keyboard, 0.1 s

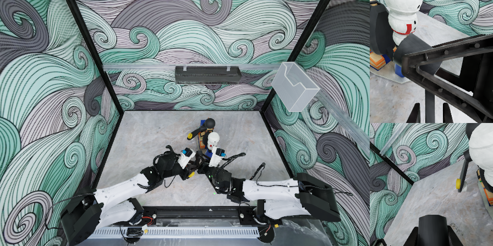R 78 669 370, -43 13 90, 74 62 26, 29. L 53 711 334, 82 42 39, 51 -23 -83, 24. Camera 869, 0 75 66, 100 0 0

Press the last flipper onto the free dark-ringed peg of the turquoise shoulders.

R> x29 L> a5 r3 s2
